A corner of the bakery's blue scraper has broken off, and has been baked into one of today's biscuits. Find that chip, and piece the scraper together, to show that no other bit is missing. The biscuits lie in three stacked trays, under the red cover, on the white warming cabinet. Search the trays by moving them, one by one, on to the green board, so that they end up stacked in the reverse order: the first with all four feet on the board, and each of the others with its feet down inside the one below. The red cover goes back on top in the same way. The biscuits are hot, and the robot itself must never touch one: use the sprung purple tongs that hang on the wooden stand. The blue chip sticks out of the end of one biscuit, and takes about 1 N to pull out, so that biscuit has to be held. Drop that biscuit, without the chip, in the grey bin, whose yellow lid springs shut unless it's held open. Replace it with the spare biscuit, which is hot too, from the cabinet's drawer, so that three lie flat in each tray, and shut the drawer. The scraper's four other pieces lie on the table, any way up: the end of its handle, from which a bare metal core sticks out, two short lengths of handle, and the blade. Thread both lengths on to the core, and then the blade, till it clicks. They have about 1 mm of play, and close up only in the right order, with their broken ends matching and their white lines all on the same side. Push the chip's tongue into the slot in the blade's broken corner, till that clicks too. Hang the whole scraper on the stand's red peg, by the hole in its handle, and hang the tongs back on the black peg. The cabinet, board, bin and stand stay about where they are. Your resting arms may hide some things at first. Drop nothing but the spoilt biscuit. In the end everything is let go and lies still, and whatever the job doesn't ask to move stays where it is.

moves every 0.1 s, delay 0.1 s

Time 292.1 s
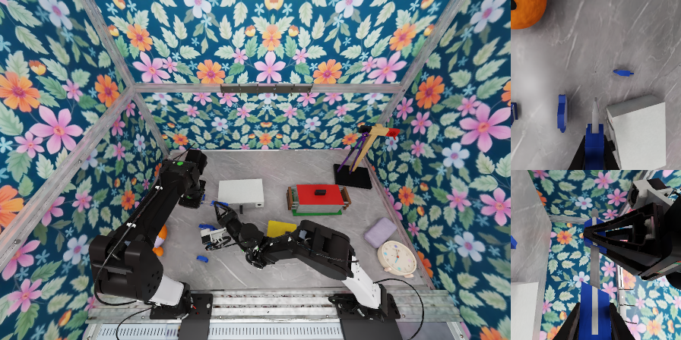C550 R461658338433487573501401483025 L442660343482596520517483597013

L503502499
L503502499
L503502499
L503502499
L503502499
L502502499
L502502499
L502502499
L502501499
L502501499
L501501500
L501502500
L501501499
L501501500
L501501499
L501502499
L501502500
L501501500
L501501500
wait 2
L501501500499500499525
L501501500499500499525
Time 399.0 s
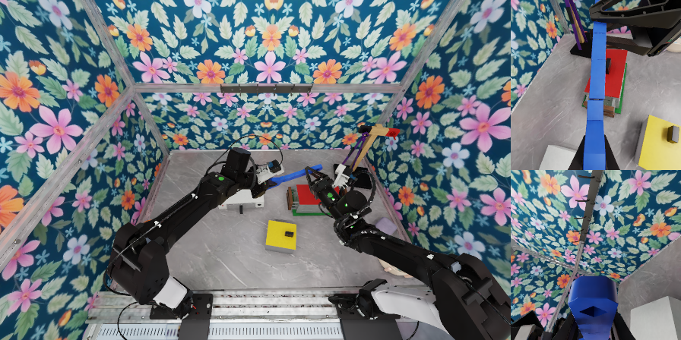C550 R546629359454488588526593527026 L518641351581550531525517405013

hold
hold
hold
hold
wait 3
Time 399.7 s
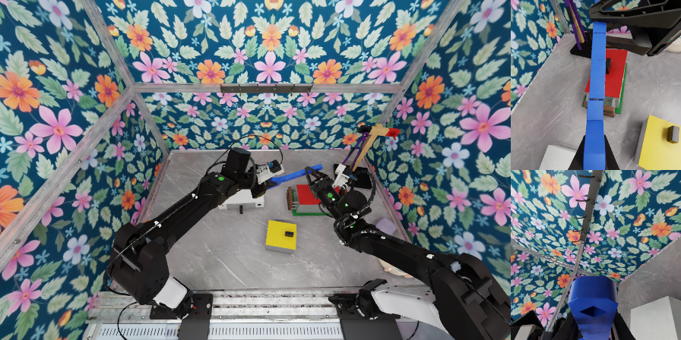C550 R546629359453488588526593527026 L518641351581550531525517405013

hold
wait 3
L500500500499501500533
L500500500499501500533
L499500500499500500526
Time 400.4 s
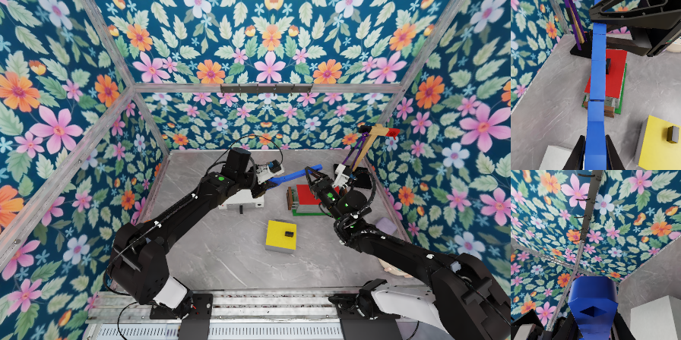C550 R545630358452488587526593527026 L518641351581550531525517405032

hold
R502498501
R502498501 L499502500
R502498501 L488498498
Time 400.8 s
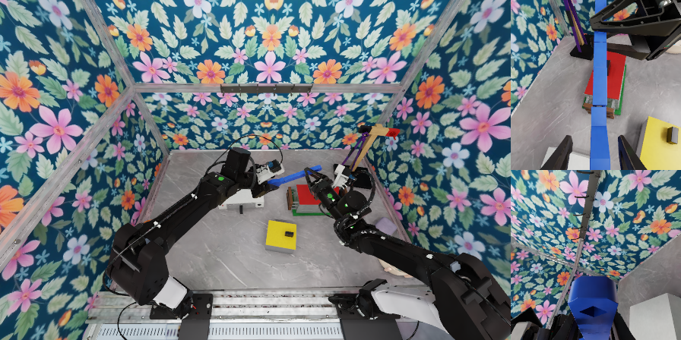C550 R545630358452489587526593527026 L518640351581549531525518405045

R502498501 L478492495
R502498501 L470488490
R501498501 L466488488498500502500
R501498501 L467493485496501503500
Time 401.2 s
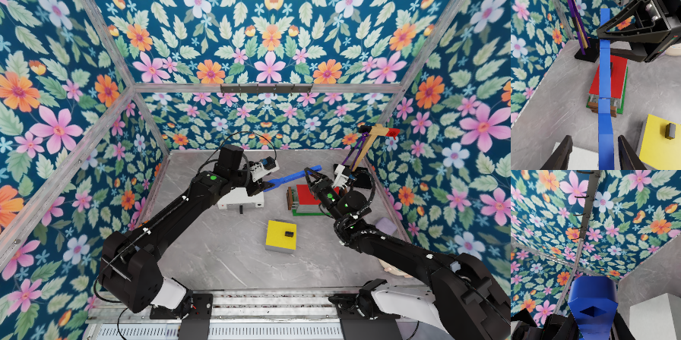C550 R545630358452489587526593527025 L513634350582547533526520406045

R501498501 L468499484494501504500
R512499511501505494490 L478506487493501504500
R524499520502510487490 L488509490493501503500
R523499520502509487490 L496511493494502503500
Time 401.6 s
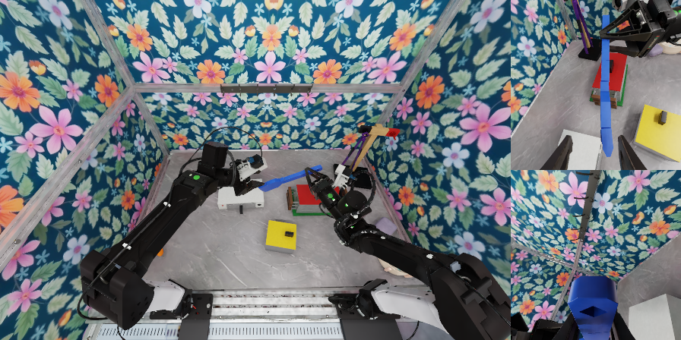C550 R547631359453490588528592526025 L505629347582547534527521406045

R525496523503509483490 L497511496495501502500
R526496525504509481490 L497511497495500502500
R520497521503507483490 L497510498495500502500
R524499521502508482490 L497510498495500502500
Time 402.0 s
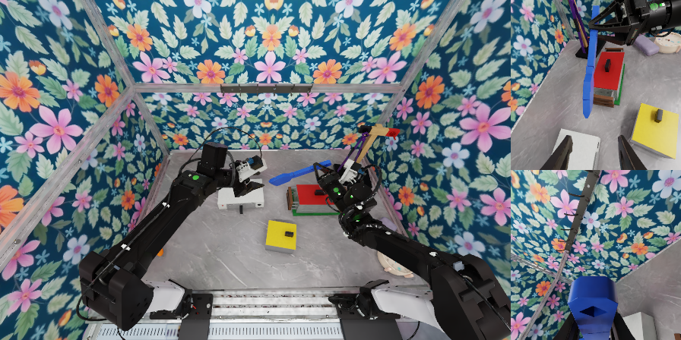C550 R557631366462494592544587523025 L505630346582547532526520405045

R526499521502508480490 L497510498495500502500
R523497519502507483490 L497510498495500502500
R529497521501507482490 L497510499496500502500
R530498520500507480490 L497510499496500502500
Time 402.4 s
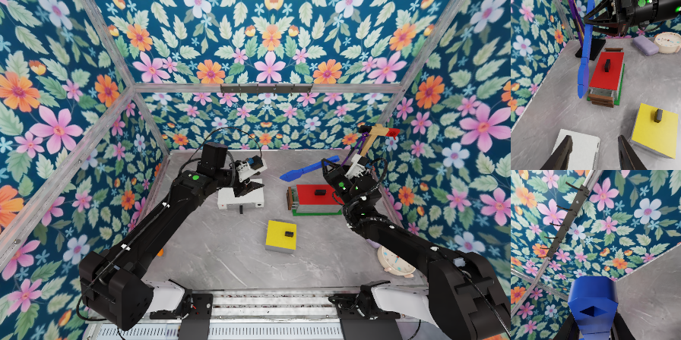C550 R566632371470499595559579519025 L505630346582547532525520405045

R528498519500506482490 L497509499496500502500
R531499518500506481490 L497509500496499502500
R533500517499506480490 L497509500496499502500
R532499516499506481490 L497508500497499502500
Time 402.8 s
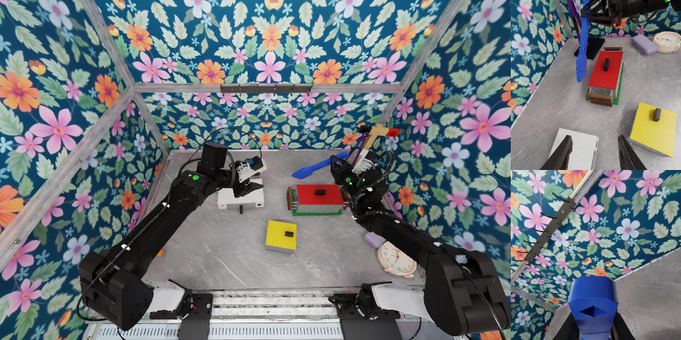C550 R577632376479504598572568513025 L505630346582548531525519405045

R534498515499506481490 L497508500497499502500
R535498515499505481490 L497508500497499502500
R536499515498504481490 L497508500497499502500
R538499514497504481490 L497508500497499502500
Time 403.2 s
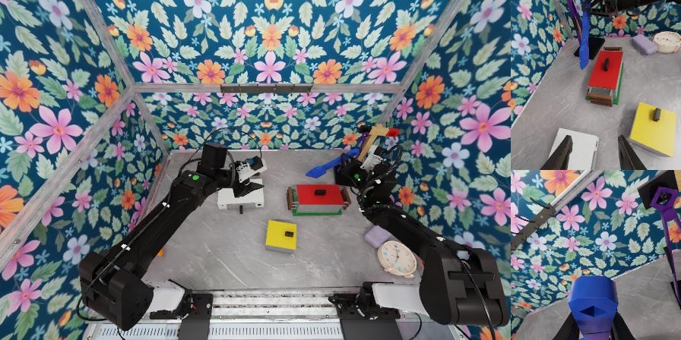C550 R589633380488509599583555505025 L505630346582548531525519405045

R537498512497504481490 L497507501497499502500
R538498511496504481490 L498506501
R540499510496504481490 L499505502
R542500510495503481490 L499504502
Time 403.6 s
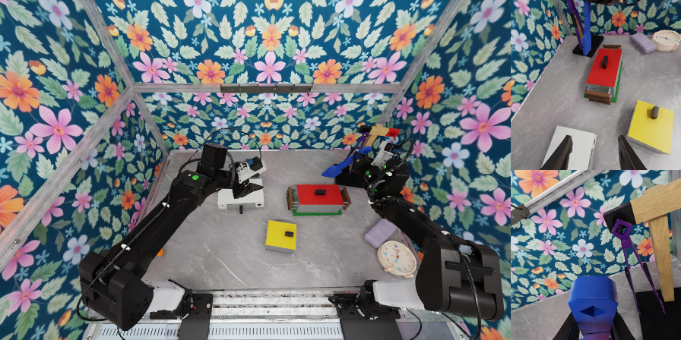C550 R603634383497514599591541497025 L504631345581549530525517405045

R542501509495503481490 L500503503
R529500508496501485490 L500503503
R528499507496501486490 L500503503
R530498508496501486490 L500503503
